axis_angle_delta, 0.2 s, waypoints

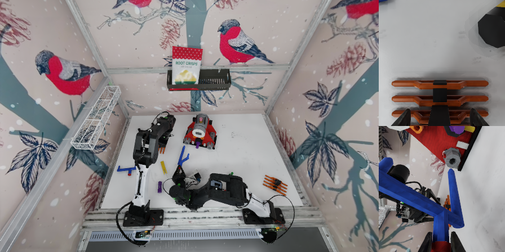R 243 124 77, 99 7 -9, -7 -23 -97, 18. L 447 269 42, 6 41 -91, 99 -15 0, 60. Camera -124 54 897, 64 1 -77, -1 -100 -2

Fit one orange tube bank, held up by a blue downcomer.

right position: -0.1 -0.6 -0.7; rotation: -0.81 0.00 -0.59 1.7; gripper: 0.4
left position: 0.0 0.0 0.0; gripper: 6.0
